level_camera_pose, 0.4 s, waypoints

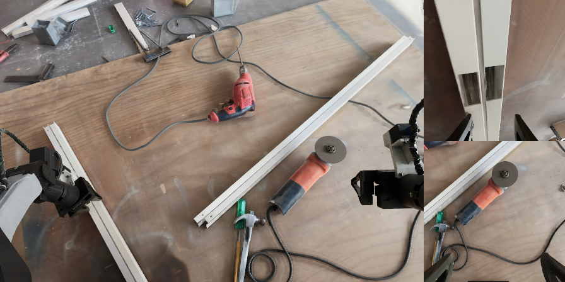R 330 537 202, -2 88 48, 100 1 2, 93. L -370 803 244, 28 96 7, 76 -27 60, 45. Camera 865, -2 87 49, 100 2 0
R582634301498588548600501502093 L408701311528596507576473560045

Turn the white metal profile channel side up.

L407704312526596508577475559057
